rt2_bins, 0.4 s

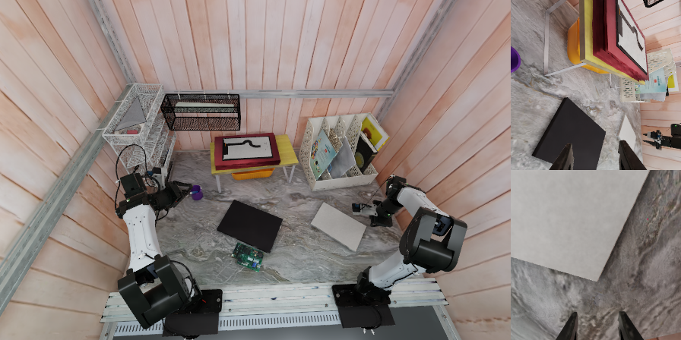R 262 -430 68, 3 0 -100, 95 -30 3, 33. L 329 326 247, 66 -57 -48, 6 -61 79, 37. Camera -104 103 896, 62 -4 -78, -4 -100 2

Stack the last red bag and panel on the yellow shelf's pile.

0 122 146 174 138 128 98 145 128 128 128 128 128 128 150
